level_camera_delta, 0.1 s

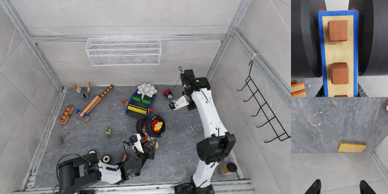R 269 668 474, 31 91 28, -25 -20 95, 52. L 54 778 304, 54 8 84, 61 -73 -32, 31. Camera 912, 2 79 61, 100 -2 0

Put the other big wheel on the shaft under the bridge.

R504494497500501499501 L526468493514521511469
